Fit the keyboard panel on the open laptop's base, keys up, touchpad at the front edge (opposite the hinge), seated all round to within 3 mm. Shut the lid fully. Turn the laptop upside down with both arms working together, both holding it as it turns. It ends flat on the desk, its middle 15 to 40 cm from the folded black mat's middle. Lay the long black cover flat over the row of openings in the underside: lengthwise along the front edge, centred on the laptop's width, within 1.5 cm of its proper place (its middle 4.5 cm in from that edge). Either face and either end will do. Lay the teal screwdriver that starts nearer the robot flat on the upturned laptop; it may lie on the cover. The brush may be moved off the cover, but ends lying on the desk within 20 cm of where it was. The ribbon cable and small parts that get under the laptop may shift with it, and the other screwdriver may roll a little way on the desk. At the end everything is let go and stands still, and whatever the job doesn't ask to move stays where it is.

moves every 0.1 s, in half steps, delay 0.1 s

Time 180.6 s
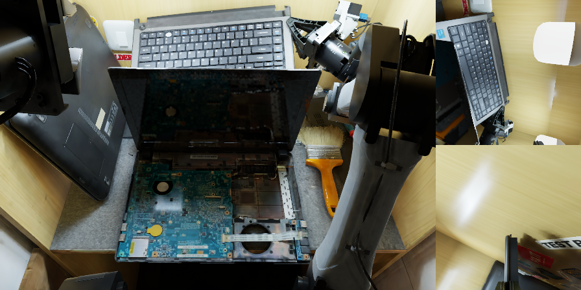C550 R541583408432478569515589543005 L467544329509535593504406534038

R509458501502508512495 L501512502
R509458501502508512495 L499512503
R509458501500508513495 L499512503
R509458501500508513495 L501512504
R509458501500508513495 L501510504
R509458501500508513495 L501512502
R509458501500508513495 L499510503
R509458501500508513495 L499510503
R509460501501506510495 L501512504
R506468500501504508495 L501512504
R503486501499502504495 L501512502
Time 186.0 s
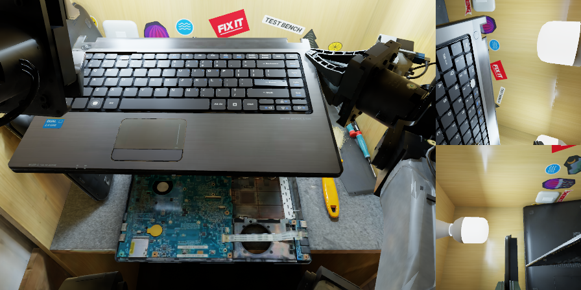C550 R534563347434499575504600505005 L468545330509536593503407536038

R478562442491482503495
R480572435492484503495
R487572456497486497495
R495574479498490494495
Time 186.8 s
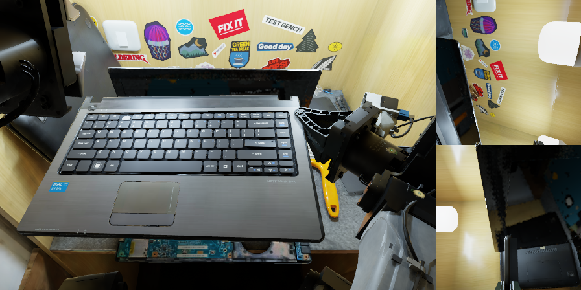C550 R533583338436507577508600497005 L468545330509536593503407536038

R501594515497488497495
R496568506499486498495
R492568494502480506495
R492570490508474512495
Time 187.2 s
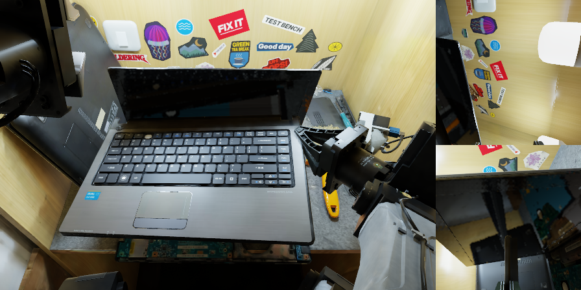C550 R536596342440513579514599494005 L468545330509536593503407536038

R489568485508472516495
R484552478504472524495 L499520503492498501500
R483532476507474527495 L499540504483498499500
R486530477506474530495 L497556505477498499500
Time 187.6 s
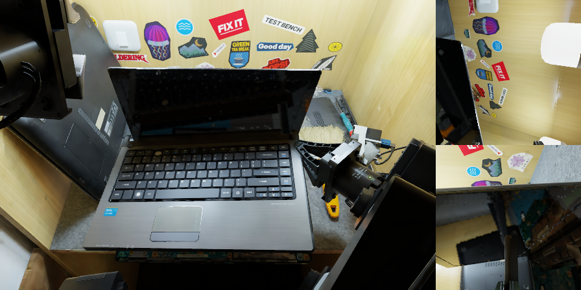C550 R539607344438513577515599496005 L468547329509538592503408538038

R485534474500476536495 L498558507475496500500
R483530474499478534495 L499556504475496500500
R485522475501480529495 L499550503477496501500
R486520477500482530495 L496550501477494501506
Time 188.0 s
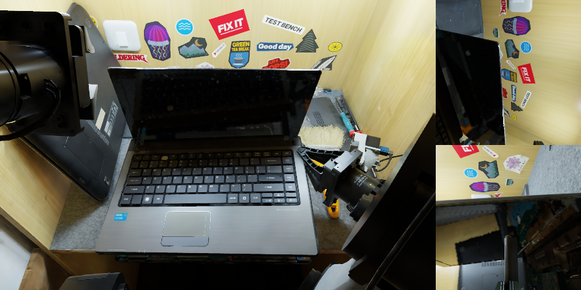C550 R542613346436509576512599498005 L468557330508552585502415552038

R486520477500484530495 L498550501477496501506
R479512475499482528495 L499562496472496503508
R473506471495482529495 L499574492466496505506
R468504469493480530495 L500556494474496505500
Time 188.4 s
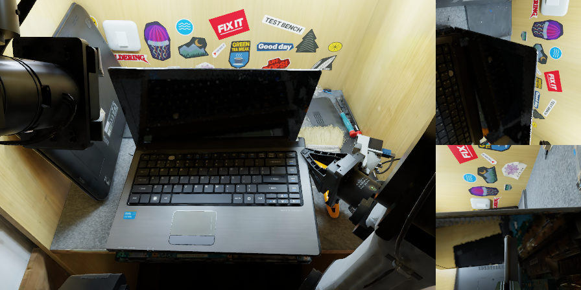C550 R544616347437508577512599500005 L468567329506566575502425566047

R468504469493480530495 L497556492474494505505
R468506469494480527495 L496564489470494504505
R468506469493480528495 L497578486461494505500
R468508469492480526495 L498580488460494505500
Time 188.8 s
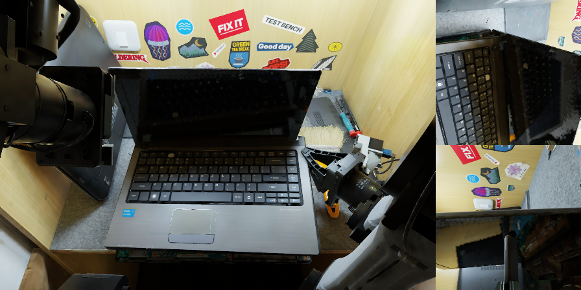C550 R544615347437506578511599502005 L468579327503579561502439579053

R470510468490480527495 L498576488460494505500
R470510468491480524495 L498572488460494505500
R470510468493480523495 L498570488460494505500
R470510468493480522495 L500570487460496505500
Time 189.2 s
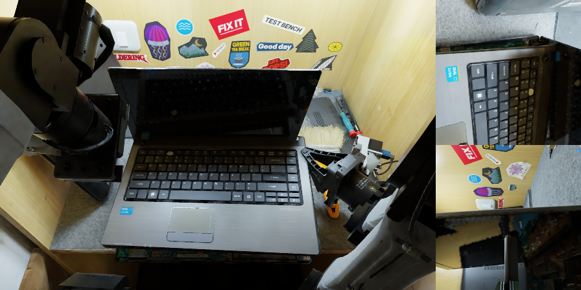C550 R544615347437505577509600501005 L468592324500592539501461592054

R471512470491480522495 L499566485460496507500
R471510470493480522495 L499560485464496506500
R473510469494480519495 L499540490474496505500
R471512470492480520495 L499532492480496503500
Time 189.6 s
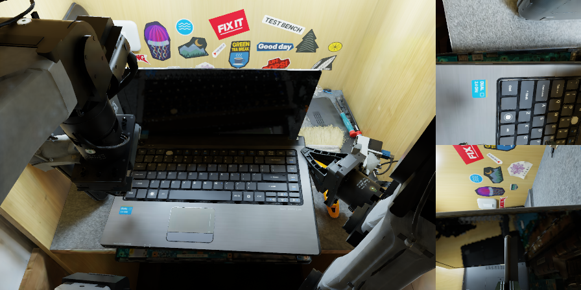C550 R544615347437504577508600502005 L468604322497599516501484599054

R471512470492480520495 L500528494482498504500
R473512469494480519495 L500522494486498503500
R474508473494480515495 L501504502496500501500
R475508477496482514495 L501490508506500498500
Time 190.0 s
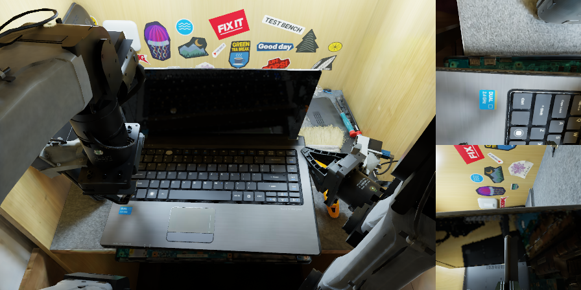C550 R544615347436503577507600501005 L468608322496600506500494600054

R477504481498482511495 L502484512509500497500
R478502484501482508495 L503480516513502496500
R480502486499482509495 L506474517515502495500
R481504487496484508495 L506470519517504494500
